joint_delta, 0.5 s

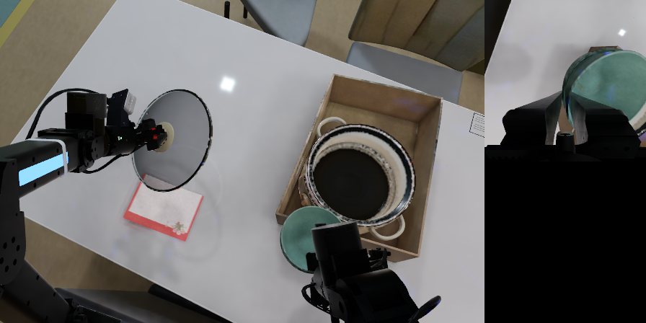R joints 32 77 45 -44 6 95, 228 -124 230, 18 8 -98, 90 40 20, 9. L joints 16 107 50 -2 31 -16, 397 272 190, 54 -32 -78, -23 83 -51, 43. Camera 147 -7 919, 33 11 -94, 31 -95 0

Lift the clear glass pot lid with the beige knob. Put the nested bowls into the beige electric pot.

R385625631512480446491 L440429380727617366457
